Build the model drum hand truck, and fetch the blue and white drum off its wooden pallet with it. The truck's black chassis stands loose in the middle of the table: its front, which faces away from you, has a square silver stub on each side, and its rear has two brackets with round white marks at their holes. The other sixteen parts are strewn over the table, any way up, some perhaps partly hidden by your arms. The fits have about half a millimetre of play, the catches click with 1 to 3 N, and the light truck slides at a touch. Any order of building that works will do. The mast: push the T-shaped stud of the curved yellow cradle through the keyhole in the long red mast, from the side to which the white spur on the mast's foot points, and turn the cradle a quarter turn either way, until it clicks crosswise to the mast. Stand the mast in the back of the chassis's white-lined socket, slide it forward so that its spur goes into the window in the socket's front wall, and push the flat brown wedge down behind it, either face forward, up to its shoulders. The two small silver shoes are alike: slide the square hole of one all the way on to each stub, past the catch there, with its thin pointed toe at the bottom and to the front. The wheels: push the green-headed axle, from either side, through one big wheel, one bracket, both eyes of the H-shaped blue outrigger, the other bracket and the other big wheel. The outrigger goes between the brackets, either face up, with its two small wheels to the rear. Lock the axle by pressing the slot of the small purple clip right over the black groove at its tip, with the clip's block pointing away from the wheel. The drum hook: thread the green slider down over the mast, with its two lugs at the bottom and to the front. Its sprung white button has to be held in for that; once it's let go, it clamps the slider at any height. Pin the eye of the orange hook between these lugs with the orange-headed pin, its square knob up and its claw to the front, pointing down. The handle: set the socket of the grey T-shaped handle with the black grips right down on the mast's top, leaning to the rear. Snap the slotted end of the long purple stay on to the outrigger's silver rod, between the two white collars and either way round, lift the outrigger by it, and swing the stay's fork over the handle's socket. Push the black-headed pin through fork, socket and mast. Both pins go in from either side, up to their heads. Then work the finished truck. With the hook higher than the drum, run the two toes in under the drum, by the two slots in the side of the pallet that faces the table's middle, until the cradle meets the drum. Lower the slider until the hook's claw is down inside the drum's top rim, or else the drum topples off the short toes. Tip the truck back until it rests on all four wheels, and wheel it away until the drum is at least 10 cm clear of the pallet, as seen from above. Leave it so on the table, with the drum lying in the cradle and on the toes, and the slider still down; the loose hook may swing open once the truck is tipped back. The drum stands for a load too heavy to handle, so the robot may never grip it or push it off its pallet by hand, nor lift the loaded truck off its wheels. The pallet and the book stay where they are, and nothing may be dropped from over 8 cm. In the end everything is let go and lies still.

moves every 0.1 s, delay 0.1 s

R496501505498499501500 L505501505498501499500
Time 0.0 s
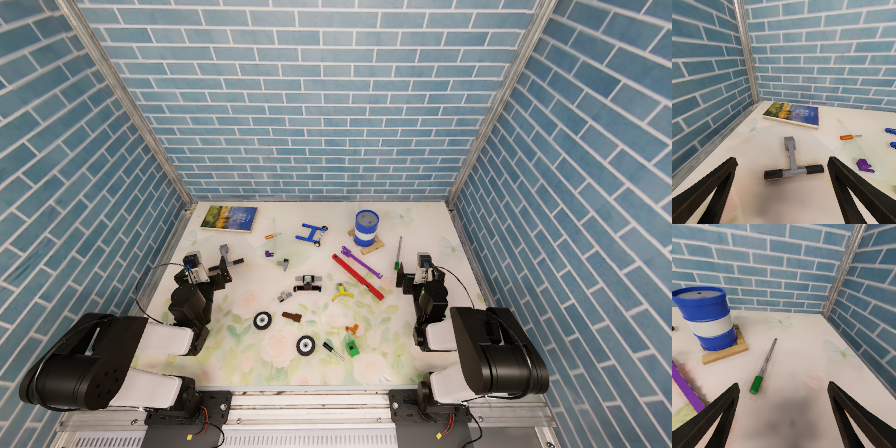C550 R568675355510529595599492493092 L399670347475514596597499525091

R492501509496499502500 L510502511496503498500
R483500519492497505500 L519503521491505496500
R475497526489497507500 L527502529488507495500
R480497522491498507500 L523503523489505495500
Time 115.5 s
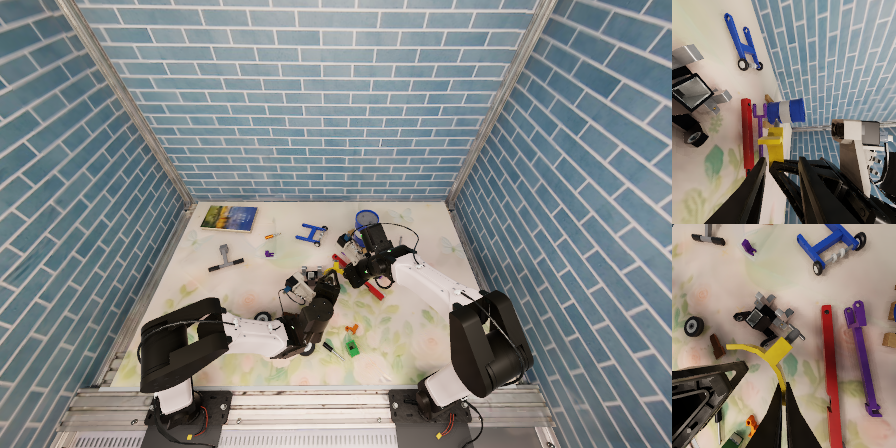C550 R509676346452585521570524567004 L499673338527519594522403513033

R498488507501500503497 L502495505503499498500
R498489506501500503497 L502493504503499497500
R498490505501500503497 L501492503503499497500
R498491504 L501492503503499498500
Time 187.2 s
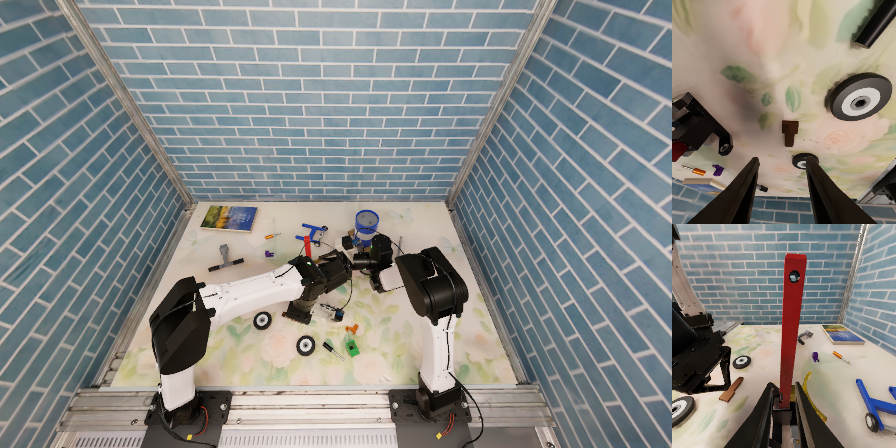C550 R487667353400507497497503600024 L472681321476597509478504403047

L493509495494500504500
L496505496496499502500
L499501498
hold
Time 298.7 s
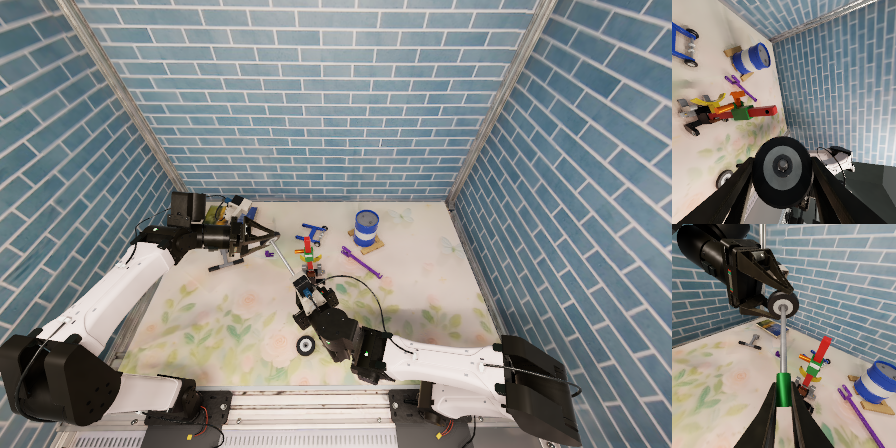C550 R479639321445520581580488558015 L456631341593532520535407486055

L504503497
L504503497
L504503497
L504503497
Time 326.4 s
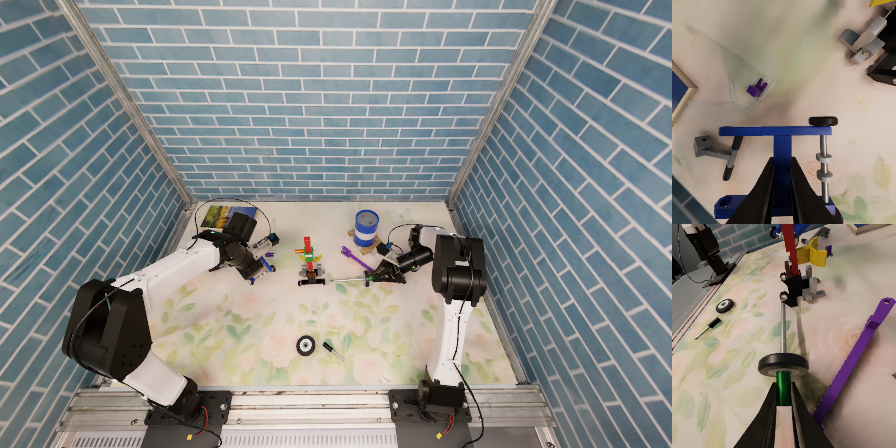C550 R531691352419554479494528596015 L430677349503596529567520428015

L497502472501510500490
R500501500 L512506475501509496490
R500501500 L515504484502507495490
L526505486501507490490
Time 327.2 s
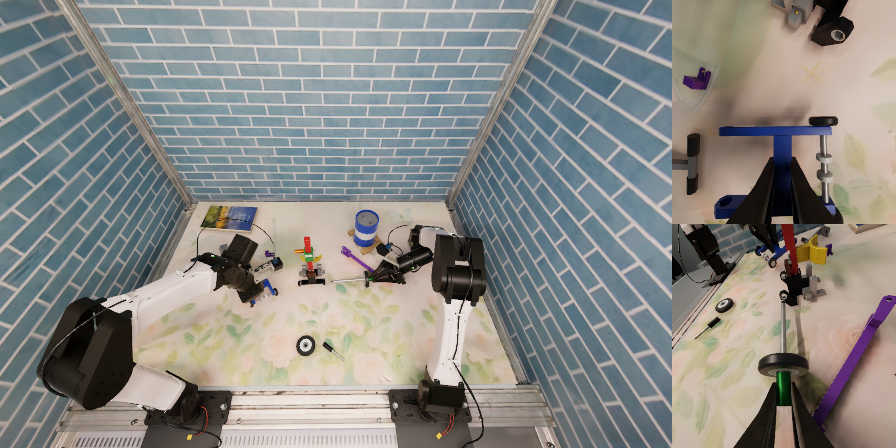C550 R531691352419554478494529596015 L438685336515596524557511419015

L544510481495503482490
L543511478494504482490
L543511475492504483490
R500500500 L541509475493504483490
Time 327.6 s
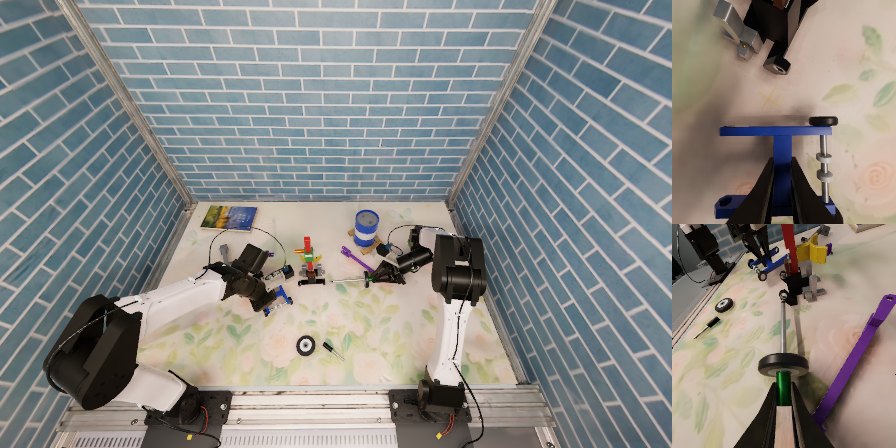C550 R531691352419554479494529596015 L451690329530594516553497415015

R500501500 L543504475494507484490
L545500476495510484490
L535496483497508487490
L536492490500510489490
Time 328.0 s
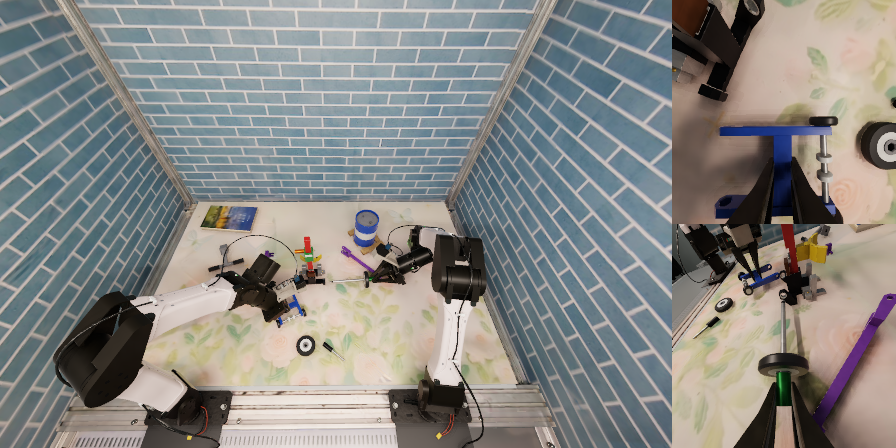C550 R531692352419554479494529596015 L462692323541591509545488411015

L535489496502511492490
R500501500 L531489498503510493490
L531487505503508493490
L527489508503505494490
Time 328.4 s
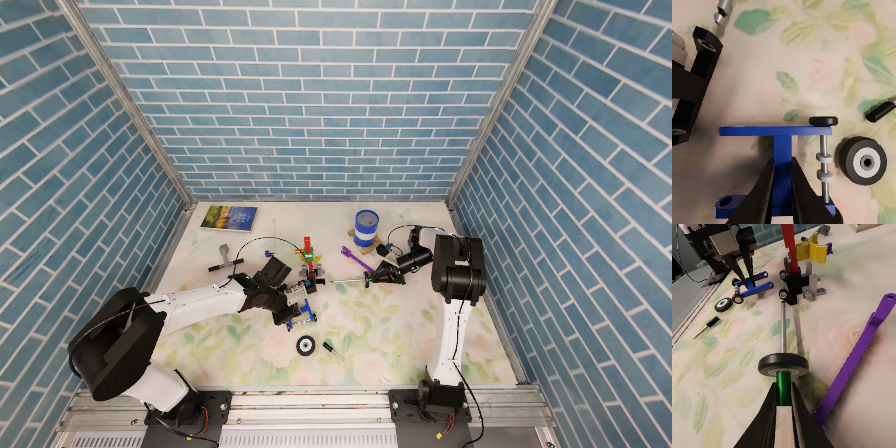C550 R531692352419554479494529596015 L469692323544589507538488408015

L527491509502505495490
L524492507502504495490
L520492507502503495490
L516491505502502496490
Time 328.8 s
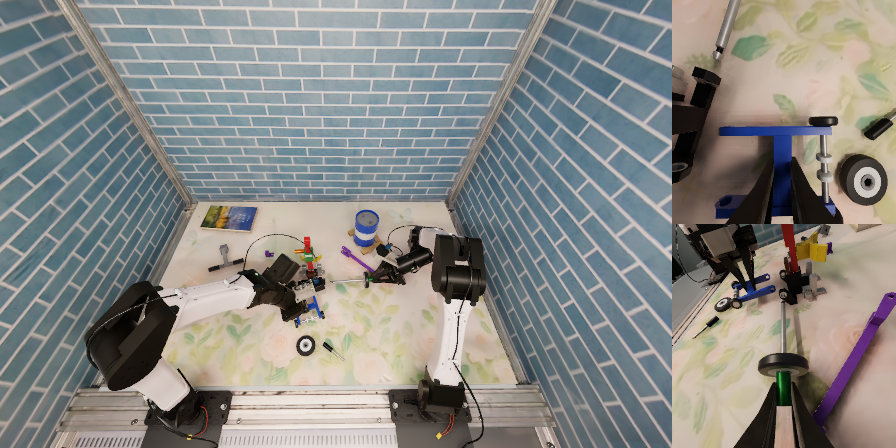C550 R531692352419554478494529596015 L474692325545589506535489407016

L515492505501502496490
L515492505501502496490
L515493506501501496490
L515494505501501496490
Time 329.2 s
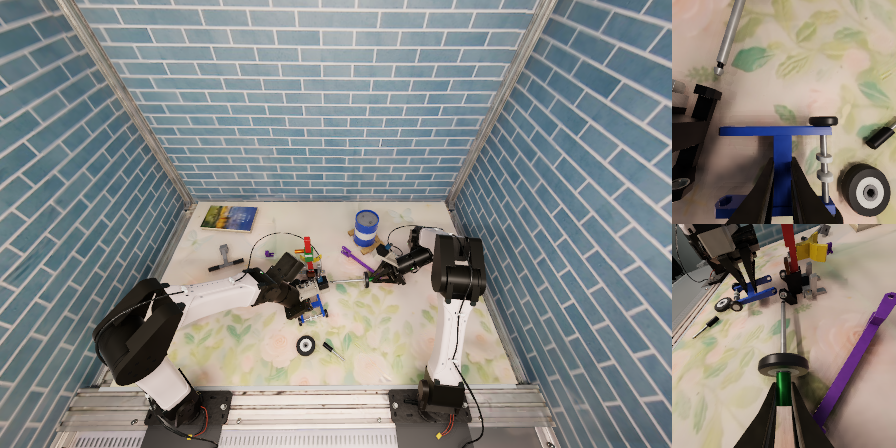C550 R531692352419554478494529596015 L477692326546589506534489407016

L514493504501501496490
L512492504501501496490
L509492503501500496490
L508492503501500496490
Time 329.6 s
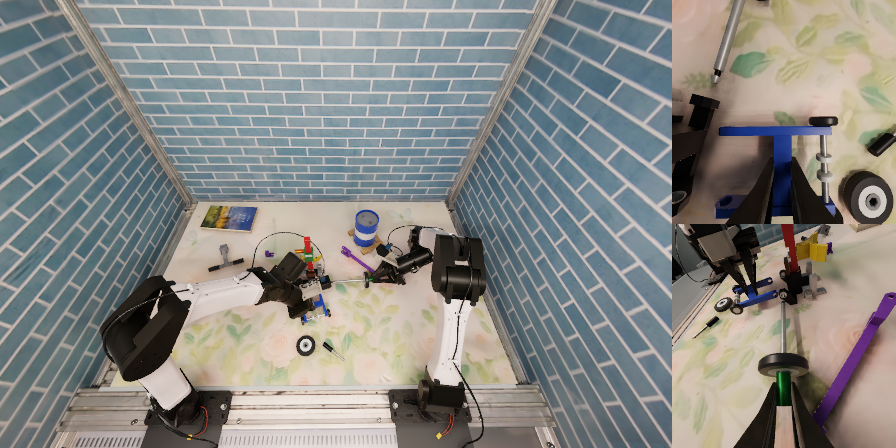C550 R531692352419554479494529596015 L479693327546588506534489407016

L508492502501501497490
L507492502501501497490
L507493501501501497490
L504495500
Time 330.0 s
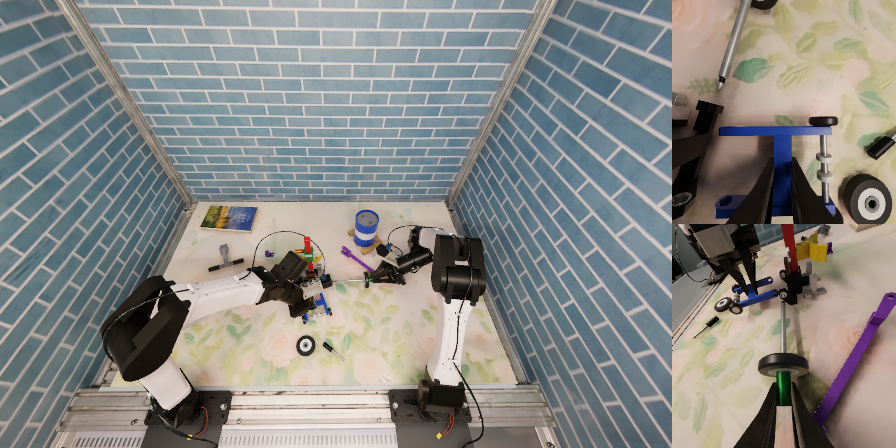C550 R531692352419554479494529596015 L480691328547588507534489407016

L503497499
L502497499
L501498500
L501498500
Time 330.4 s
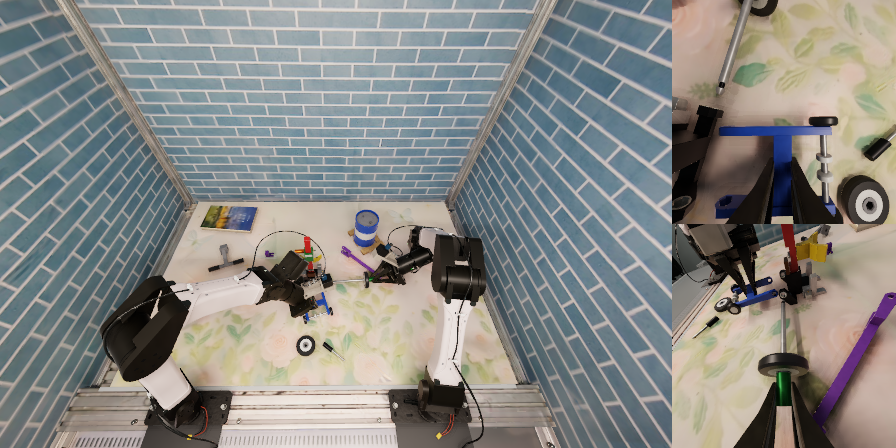C550 R531692352419554479494529596015 L480691327548587506533488406016

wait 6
L499499501
L498498502501500499490
L498498502501500497490
L498498502501500496490
L498499500501500496490
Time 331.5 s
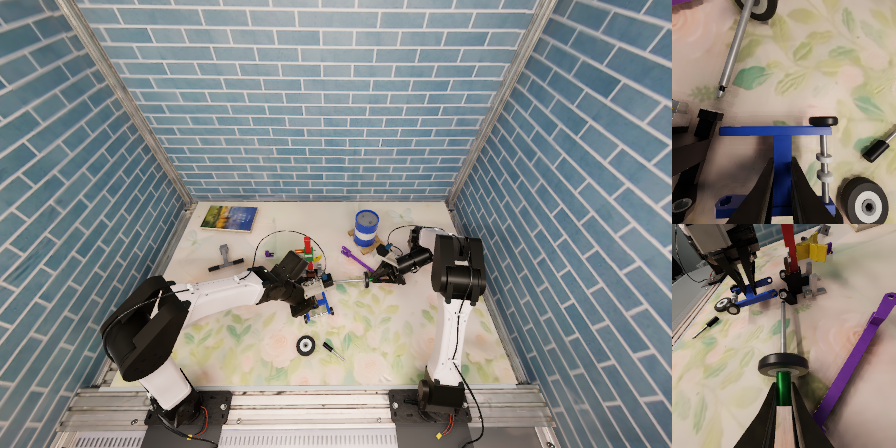C550 R531692352419554479494529596015 L482690328551586507532488406016

L496501499501500496490
L495502500501499497490
L494502501501499497490
L494501501
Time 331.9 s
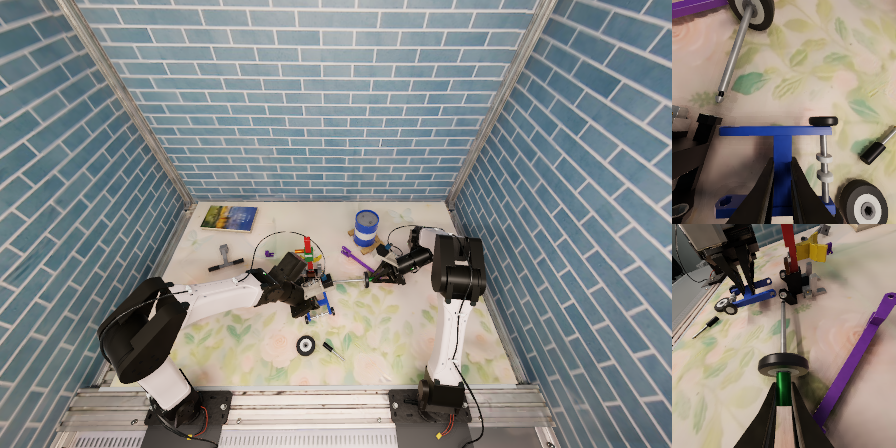C550 R531692352419554479494529596015 L482691327554584508531488406016

L494501501
L494501501
L494502501
L494502500
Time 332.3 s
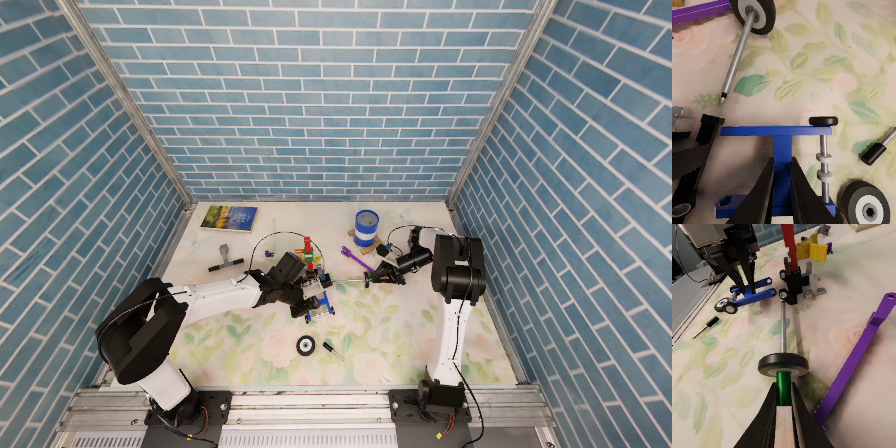C550 R531692352419554479494529596015 L481691328554583508532488406016

L497501500
hold
hold
hold
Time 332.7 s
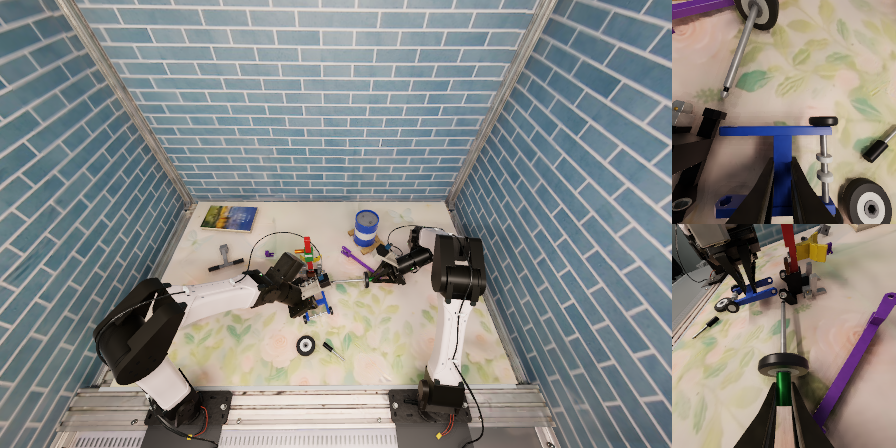C550 R531692352419554479494529596015 L480691328554583508532488406016

L499500501499500501507
L499500502499500502500
L499500505498500504500
L499500507498500505500
L500501509498501506500
